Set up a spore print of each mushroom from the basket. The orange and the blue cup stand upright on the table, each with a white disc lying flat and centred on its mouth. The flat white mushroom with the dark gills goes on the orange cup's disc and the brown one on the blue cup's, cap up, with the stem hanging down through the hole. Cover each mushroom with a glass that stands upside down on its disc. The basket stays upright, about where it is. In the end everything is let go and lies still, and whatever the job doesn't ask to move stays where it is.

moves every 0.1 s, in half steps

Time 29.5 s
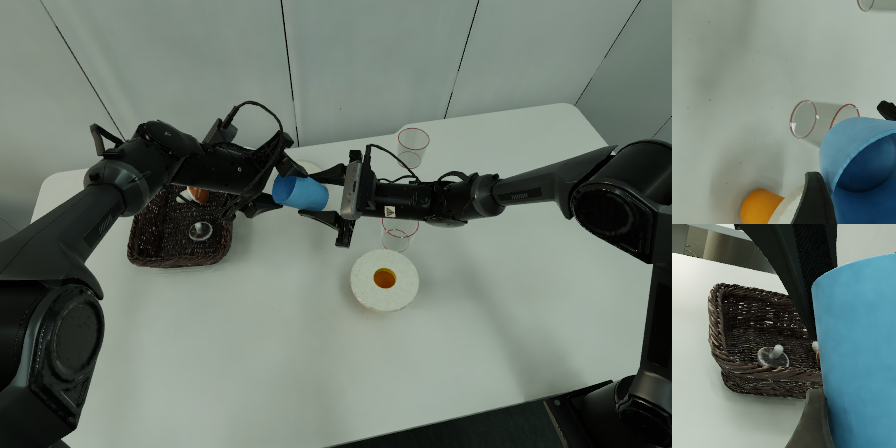C556 R483634352405519524516464592055 L479627351558572538563430534062

L500498500502500500488
L500498502502500500488
L498498500502500500488
L498496501
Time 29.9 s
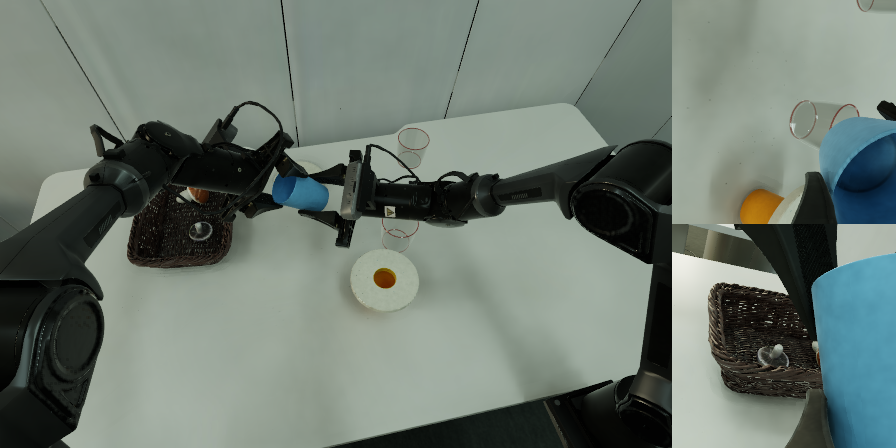C556 R483634352405519524516464592055 L479627351558571538563430534062

L500498502
L500498500
hold
R500498502500500500530
R500498502500502500530
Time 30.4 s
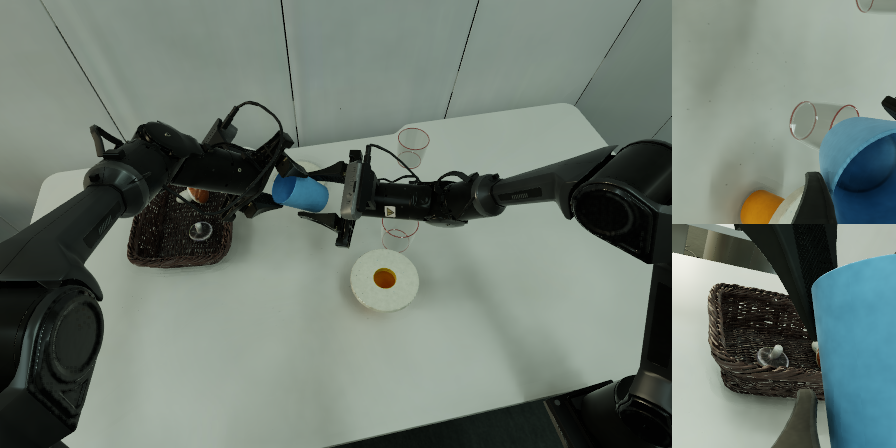C556 R483634352405519524516464592071 L479627351558571539563430534062

R500500502500500500521
hold
hold
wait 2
R524498493499500498500 L499512498497500505490
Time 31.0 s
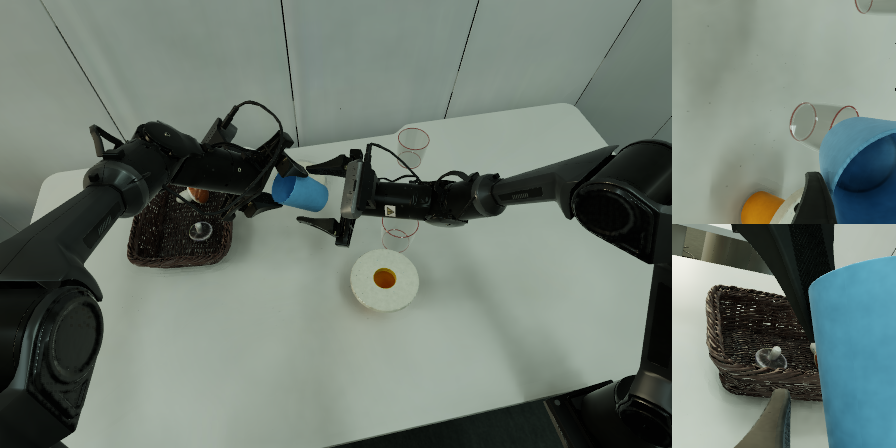C556 R484633353405518524516464592083 L479627351558571539563430533062

R550496489 L497524497495500513490
R573498488490506491500 L495540497493502523490
R581500488480510487500 L490552498493502531490
R573506494471516483500 L488558499492502535490
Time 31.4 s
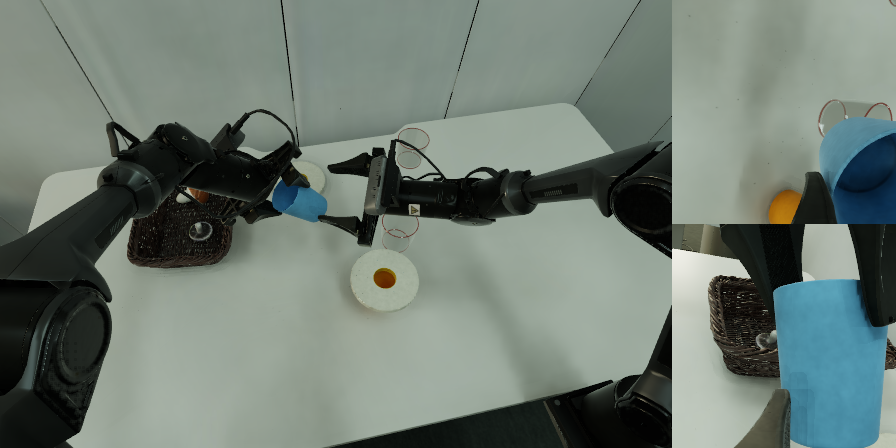C556 R494631352406523526519469593083 L479632350550579535571439534062

R567516503466522478500 L485558503493502537490
R563522511465528475500 L485556505495502538490
R565522513467530474500 L486554507496502536490
R568520516469534476500 L486554509496502536490
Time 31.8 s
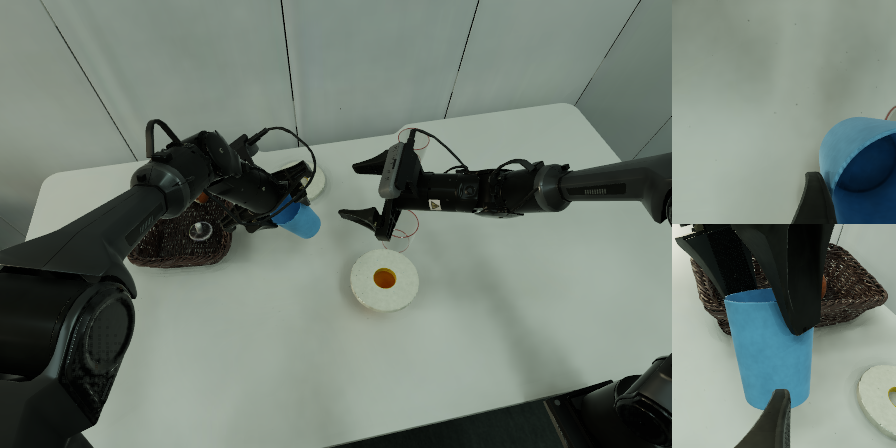C556 R503631353414538534529483594083 L478640348535589531583456535062

R574518519471538477500 L486552509496502536490
R577514522472542479500 L486550509496502534490
R581512523475544482500 L486548509498502534490
R585508524479546485500 L487544511499502531490
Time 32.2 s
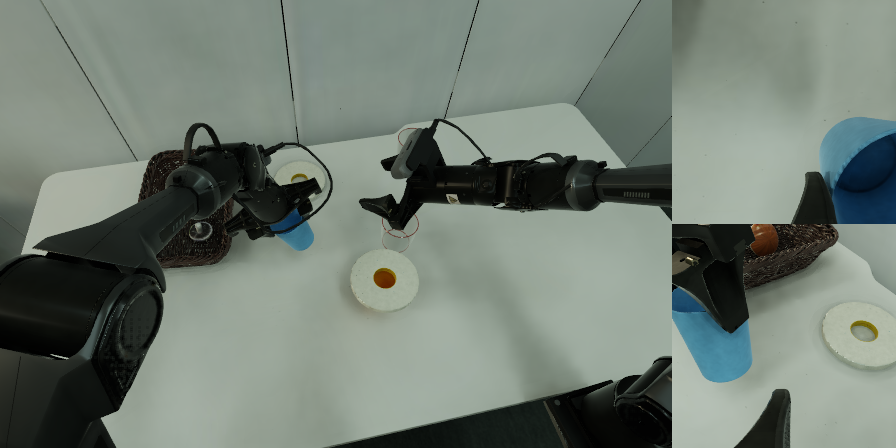C556 R514631357426550545548492587083 L476648348519594527590472534062

R587504522480546487500 L489540512499502529490
R583502521484544488500 L489534512500502527490
R578500518488540491500 L489530510500502525490
R555504511492528492500 L491522510500502516490
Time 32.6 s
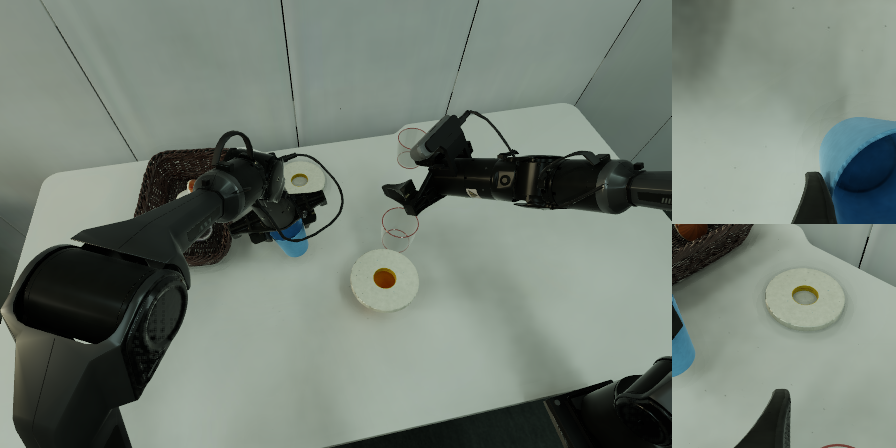C556 R526629361440556557566496575083 L475654348506596526593485532062

R547504509494524492500 L492520508499500514490
R543504508493522494500 L494520509499500514490
R536506504495516495500 L494516507499500512490
R534506504497516495500 L493514504500500510490
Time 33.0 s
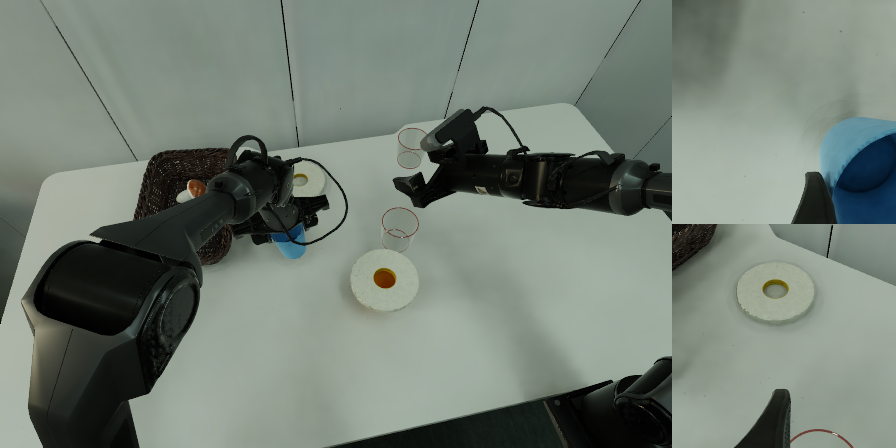C556 R530628363446558561574498568083 L475656349501597526594490532062

R534506504497514493500 L493512504500500510490
R530506503497514493500 L493510504498500508490
R528506502497512495500 L495514503498500508490
R526506502497512495500 L493514503498500510490
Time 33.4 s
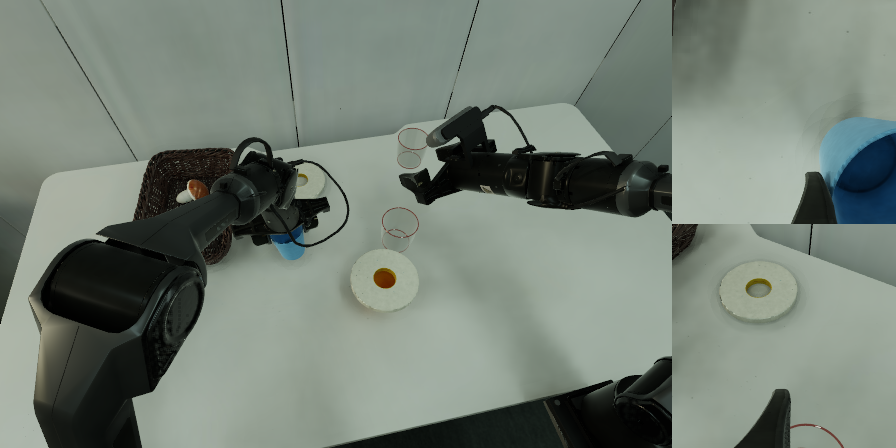C556 R533627363450559564577498563083 L475657349499597526595493532062

R526506502499510496500 L493514503498500510490
R526506502499510496500 L493514504498502510490
R526506502499510496500 L493514504500502510490
R526506502499512496500 L493514504499500512490
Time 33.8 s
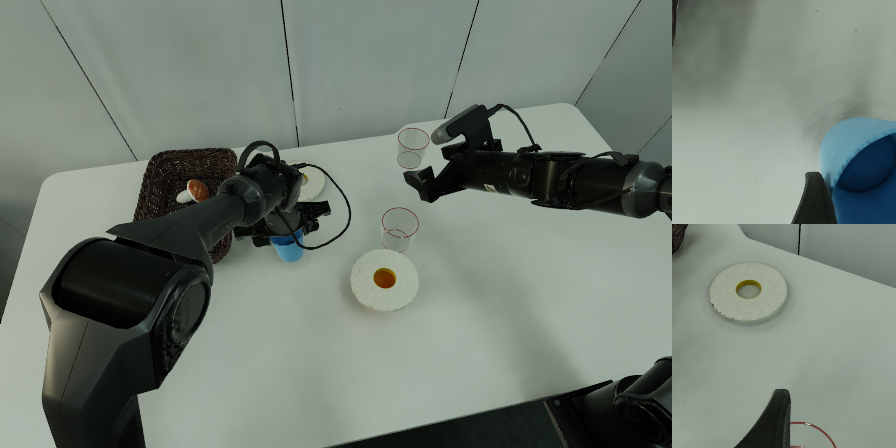C556 R535626364452558565580498560083 L474659348495597525595497531062

R522508501499510494500 L495512505500500510490
R518510500499506494500 L495508503499500506490
R513512497499504494500 L495506505
R511510496 L495504505
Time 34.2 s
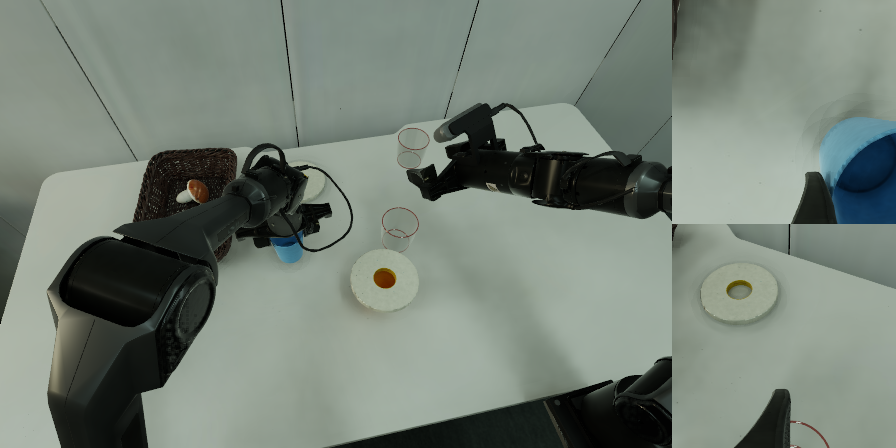C556 R537626364454559567581498558083 L474659348493597525595499531062

R511510496 L495504505
R511510496 L495504503
R509508498 L496502501
R504506499 L496502501
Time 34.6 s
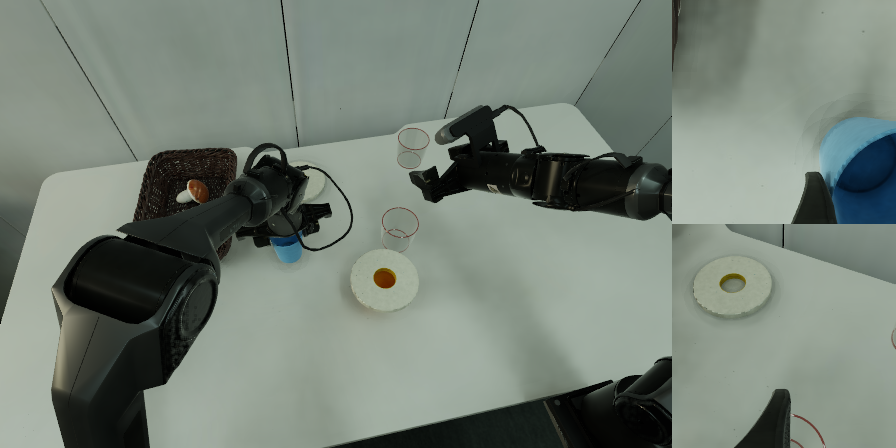C556 R538627364456560567582496558083 L474660349492597524595500530062

hold
hold
hold
hold
L494508507500498502490
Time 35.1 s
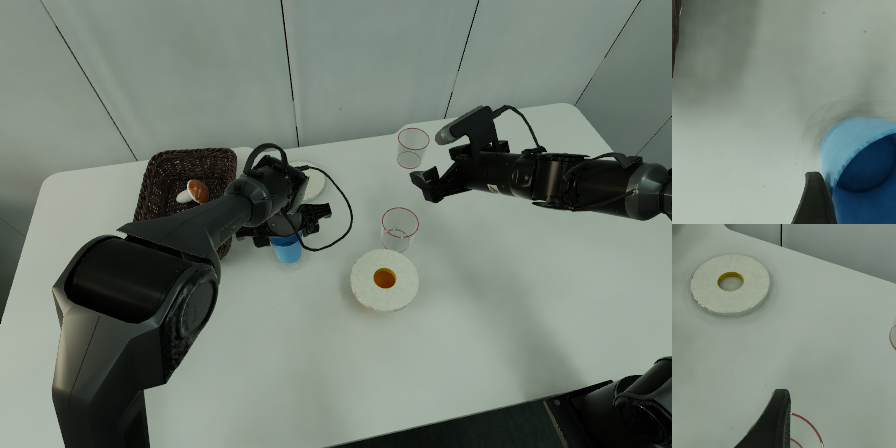C556 R538627364456560567582496557083 L474660349492597524595500530062

L493516513
L493514511
L495516505
L499514504
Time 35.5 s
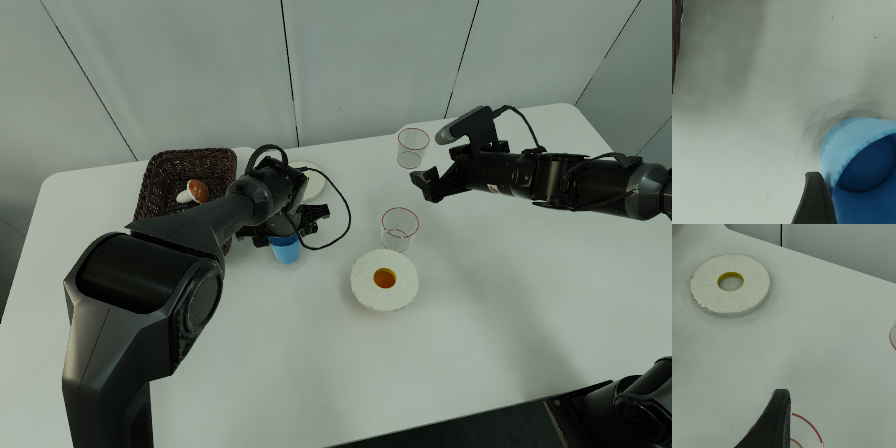C556 R538627364456560567582496557083 L472663350491597523595501531062

L501510504
L503510505
L503510505
L503512505
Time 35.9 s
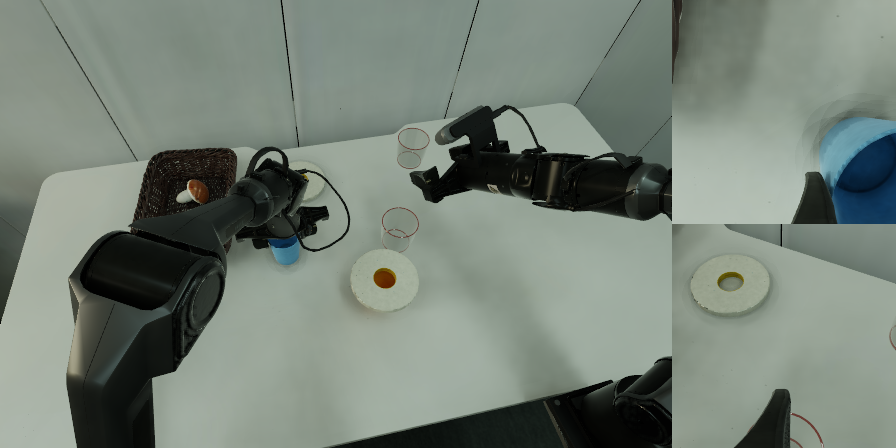C556 R538627364456560567582496557083 L472664350491597523595502532062

L503512503
L501514502
L502516500
L500512498
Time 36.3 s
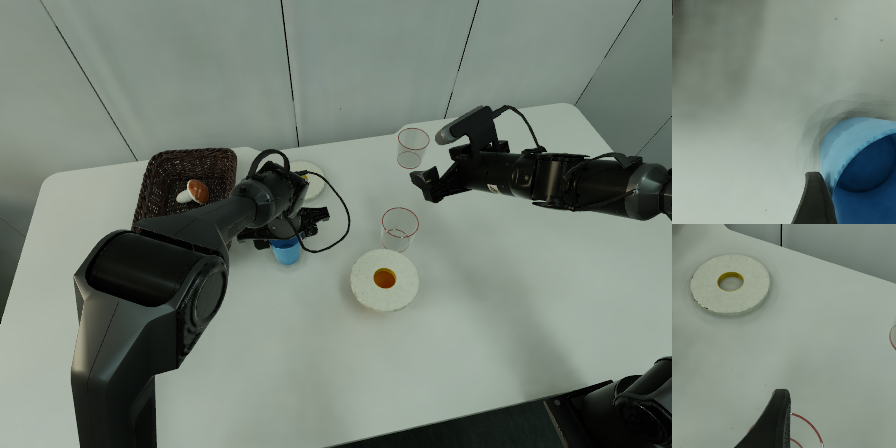C556 R538627364456560567582496557083 L472666351491597524595501532062

L500510498
L500506498
L501506496
L501506496
L501506496
L500504498
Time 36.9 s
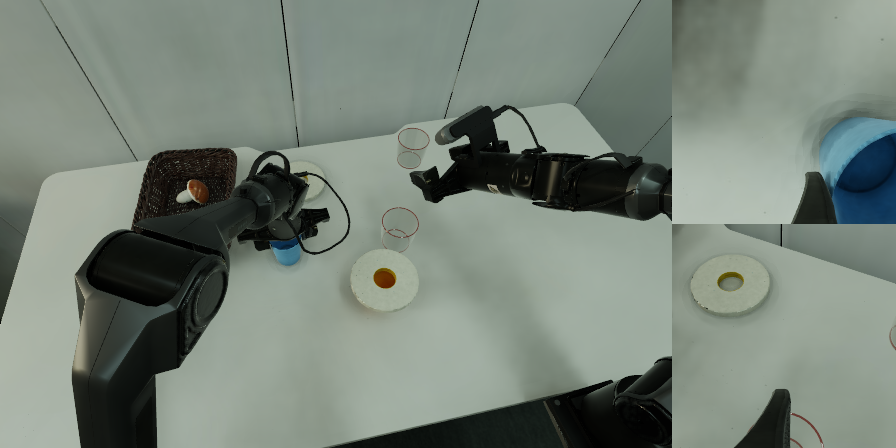C556 R538627364456560567582496557083 L473666351491597524595501531062

hold
hold
hold
L500502500498500500529
L500502500498500500529
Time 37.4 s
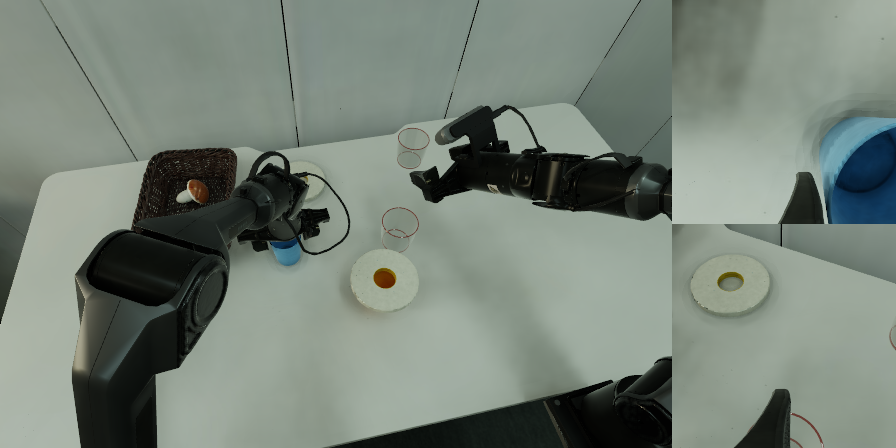C556 R538627364456560567582496557083 L473667351491597524595501531078

L500502498498500500520
hold
hold
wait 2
R487518513496500499500 L503478495
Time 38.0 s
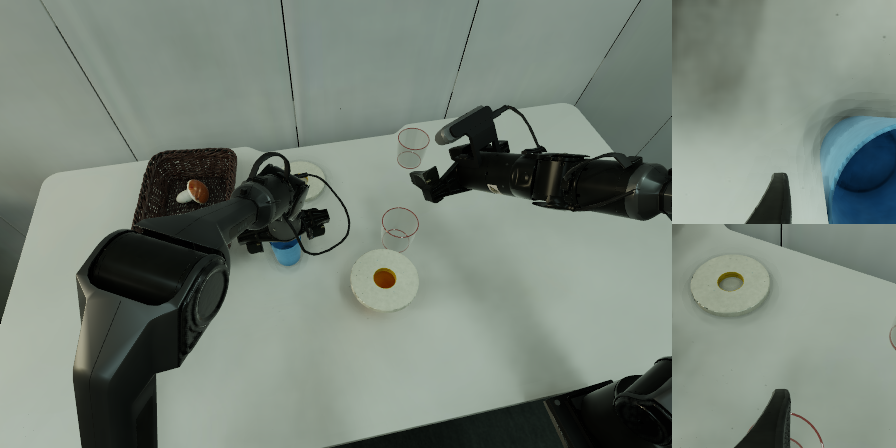C556 R538628364456560567582496557083 L473667350491597524595501531089

R471534526493502496500 L504460491
R460546540491504496500 L490444491500502500500
R453548544491504496500 L477432495502506500500
R453550544493506496500 L459444501502510500500
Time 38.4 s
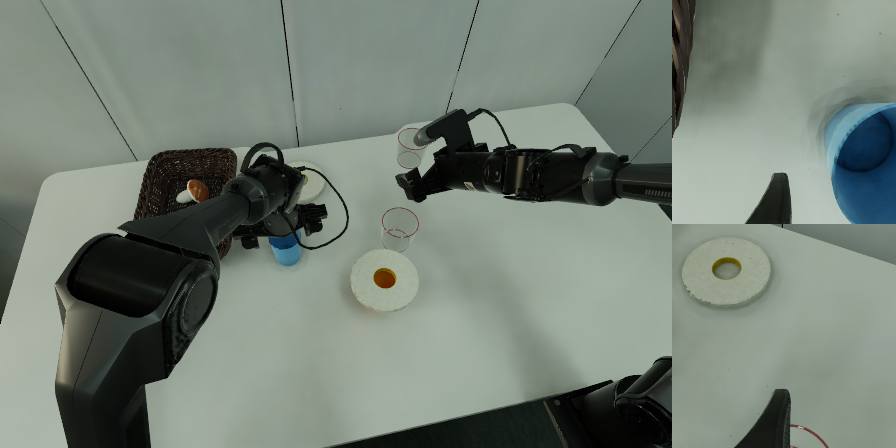C556 R533636370459565564582496557083 L471660349491597523596502529089

R451550544493506496500 L443460505502510500500
R451550544495506497481 L437480508500512502460
R449550543497506497481 L435490507500512502460
R449550543499506498489 L437494508500514502464
